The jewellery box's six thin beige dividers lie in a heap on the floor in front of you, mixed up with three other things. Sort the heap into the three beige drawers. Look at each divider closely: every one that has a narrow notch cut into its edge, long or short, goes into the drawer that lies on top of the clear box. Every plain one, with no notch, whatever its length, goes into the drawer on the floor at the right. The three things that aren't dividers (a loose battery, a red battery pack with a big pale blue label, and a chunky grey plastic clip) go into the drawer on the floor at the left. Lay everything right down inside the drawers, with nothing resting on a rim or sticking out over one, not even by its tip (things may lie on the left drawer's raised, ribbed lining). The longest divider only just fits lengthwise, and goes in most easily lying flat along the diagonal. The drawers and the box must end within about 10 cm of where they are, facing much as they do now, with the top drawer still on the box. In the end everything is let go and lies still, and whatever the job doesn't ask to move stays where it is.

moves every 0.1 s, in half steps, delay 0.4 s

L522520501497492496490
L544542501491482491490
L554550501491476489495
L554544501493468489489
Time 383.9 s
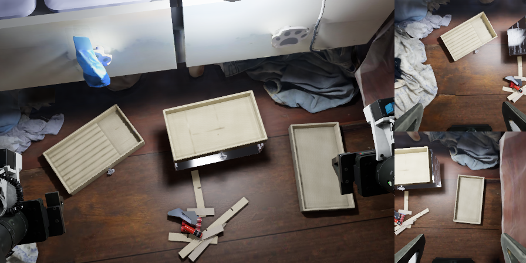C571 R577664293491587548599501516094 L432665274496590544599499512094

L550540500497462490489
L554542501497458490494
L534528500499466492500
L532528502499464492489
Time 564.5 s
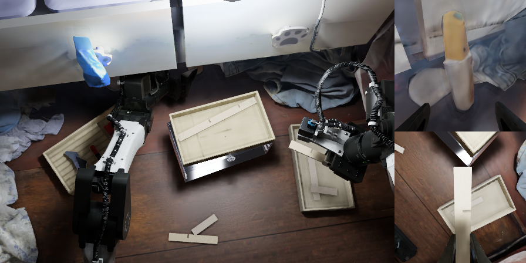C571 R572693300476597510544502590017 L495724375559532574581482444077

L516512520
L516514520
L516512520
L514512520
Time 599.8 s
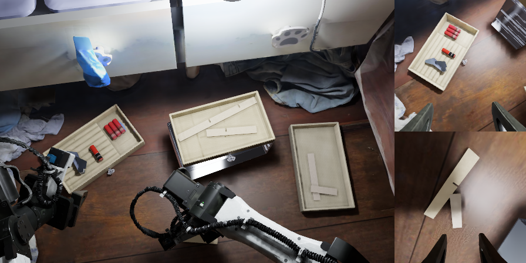C571 R508729274496600501445497584040 L437695287521583551592500461070

R509524493495502491500
R509522493495502491500
R509522495495502491500
R509520493493502491500
R509520493493502491500
R509520495495502491500
R511520495495502491500
R511520495495502491500
R509520495495502491500
R511520495495502491500
R511520495495502491500
R509520495495502491500
R509520495495502491500
R509520495495502491500
R509520495495502491500
R509520495495502491500
R509518495495502491500
R507510495497502494500
R504502497
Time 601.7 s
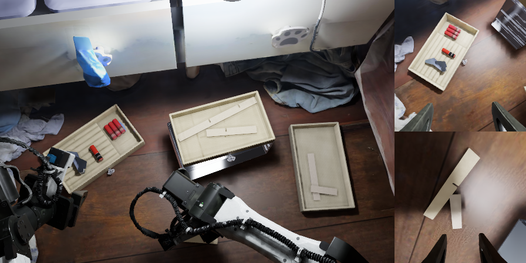C571 R508730274496600501445497583040 L437695287521583551592500461070

R504498497
R504498497
R504512497
R504524499
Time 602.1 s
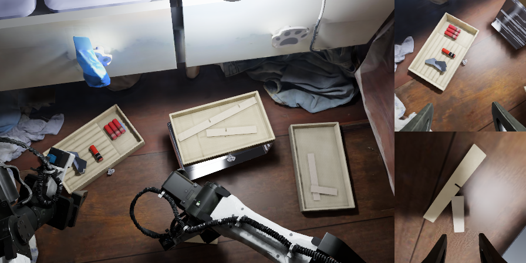C571 R509732274499600499445500583040 L437695287521583551592500461070

R504540499
R502552498
R500550502
R496546503
R493538505
R493534505
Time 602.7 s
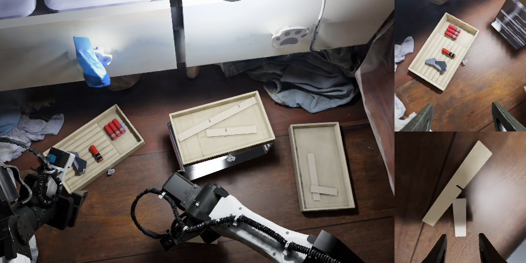C571 R510736274500600498445502583040 L437695287521583551592500461070

R496536503
R496540503
R496540503500500502495
R496540503502500502495
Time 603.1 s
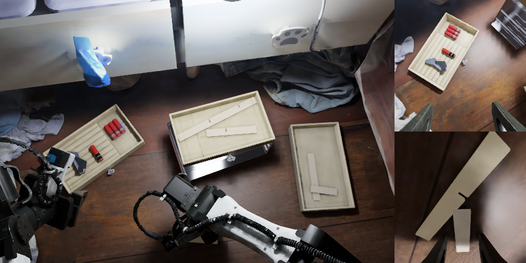C571 R510741273501600498445503583040 L437695287521583551592500461070

R498538502500500502490
R500538500500500500490
R502538498498500500490
R502538496498500500490
R502536496498500500490
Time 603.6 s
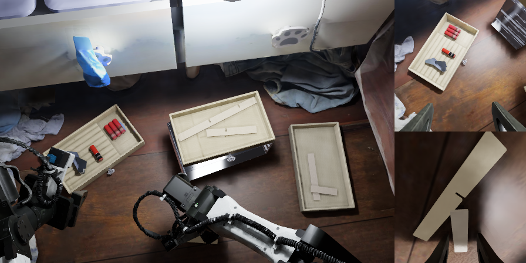C571 R510741274500600499445501583033 L437695287521583551592500461070

R504536497498500500490
R502536498498500500492
R504534497498500500492
R502534496498500500495
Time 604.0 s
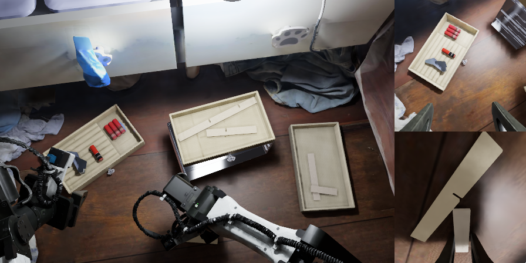C571 R509741274500600499445500583019 L437695287521583551592500461070

R504534497498500500495
R504506497498500500505
R504478497
R504450497
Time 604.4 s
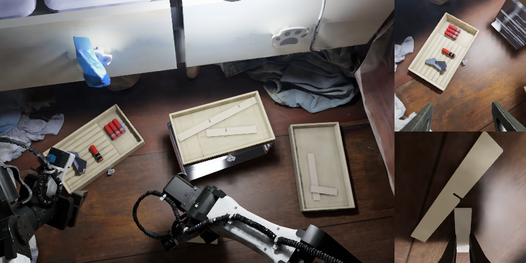C571 R509741274500600499445500583016 L437695287521583551592500461070

R502424498
R500422498
R500428500
R504448497
R504462497
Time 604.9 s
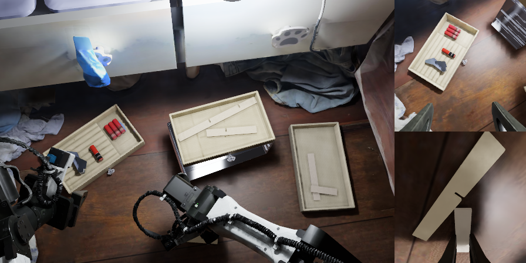C571 R510740274501600499445502583016 L437695287521583551592500461070

R502464498
R500464500
R498464502
R498466502
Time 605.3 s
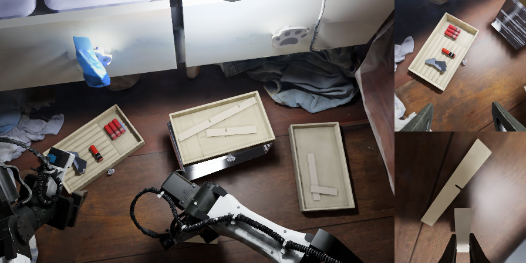C571 R510735274501600498445502583016 L437695287521583551592500461070

R496464501
R496464501
R496466501
R496466501
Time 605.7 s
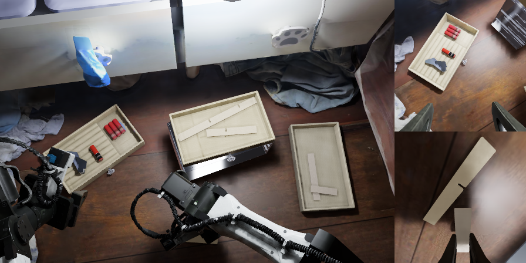C571 R510735274502600498445503583016 L437695287521583551592500461070

R496466501
R496464501
R496466501
R496468503
R498474502
R498476502
R498476502
R498476502
R498476502
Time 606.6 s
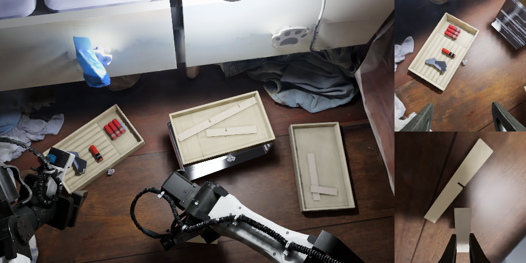C571 R510734274502600498445502583016 L437695287521583551592500461070

R498476502
R498476502
R498478502
R498486502
R498496500
R500502498
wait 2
